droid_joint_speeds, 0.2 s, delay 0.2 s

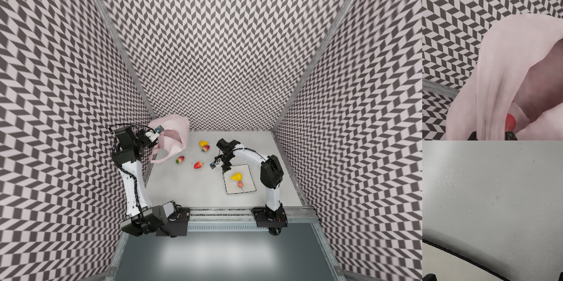R joints 40 117 97 -65 -19 -81, 279 4 105, -15 32 -93, 86 52 4, 84. L joints 26 71 86 -40 34 67, 352 378 413, 93 -17 -34, -37 -56 -74, 18. Camera -107 66 900, 63 0 -78, 0 -100 0

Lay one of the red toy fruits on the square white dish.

[0.06, 0.71, 1.02, -0.04, -0.06, 0.29, 0.09, 0.00, 0.00, 0.00, 0.00, 0.00, 0.00, 1.00]
